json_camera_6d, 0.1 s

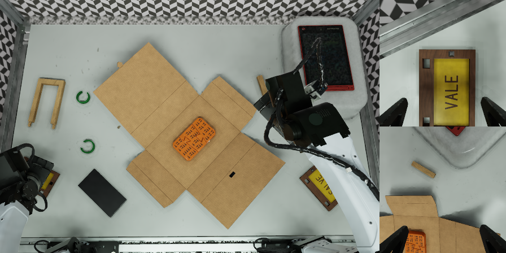R 231 -31 718, 15 -13 98, 69 72 -1, 90. L -460 152 801, -43 5 90, 41 -88 24, 90. Camera 851, 1 -25 -97
{"right": {"position": [0.231, -0.031, 0.718], "rotation": [0.703, -0.683, -0.198, 0.695, 0.719, -0.013], "gripper": 0.090}, "left": {"position": [-0.460, 0.152, 0.801], "rotation": [-0.803, -0.477, -0.358, 0.414, -0.878, 0.242], "gripper": 0.090}}

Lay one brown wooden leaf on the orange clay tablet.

{"right": {"position": [0.231, -0.031, 0.718], "rotation": [0.704, -0.682, -0.199, 0.694, 0.720, -0.013], "gripper": 0.090}, "left": {"position": [-0.458, 0.151, 0.808], "rotation": [-0.806, -0.479, -0.349, 0.422, -0.877, 0.228], "gripper": 0.090}}
